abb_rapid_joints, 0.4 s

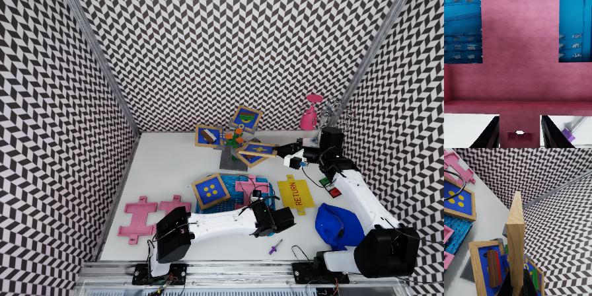R joints 2 80 68 -14 -67 -84, 349 -135 320, 32 93 -18, 53 -2 85, 9. L joints -75 110 92 -66 -23 -69, 161 -54 113, 39 1 -92, -8 -100 -4, 45. Camera -107 58 905, 63 1 -78, -1 -100 -1
T_ROB_R: MoveAbsJ [2.2,79.9,68.0,-13.7,-66.8,-83.6], vmax, fine, tool0;
T_ROB_R: g_MoveTo 8.8;
T_ROB_L: MoveAbsJ [-75.2,110.3,92.0,-65.8,-23.0,-69.2], vmax, fine, tool0;
T_ROB_L: g_MoveTo 45.3;

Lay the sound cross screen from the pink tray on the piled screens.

T_ROB_R: g_MoveTo 0.0;
T_ROB_L: MoveAbsJ [-75.3,109.0,97.0,-70.9,-23.2,-69.3], vmax, fine, tool0;
T_ROB_L: g_MoveTo 45.8;
